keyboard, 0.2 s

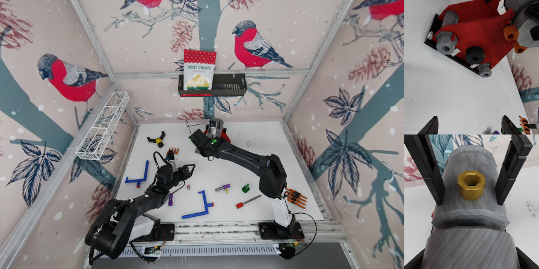R 45 686 549, 22 52 82, 97 -1 -25, 78. L -85 774 415, 60 35 72, 64 -75 -16, 60. Camera 897, -2 77 64, 100 2 0

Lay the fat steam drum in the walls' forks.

R> f7 x14 L> x1
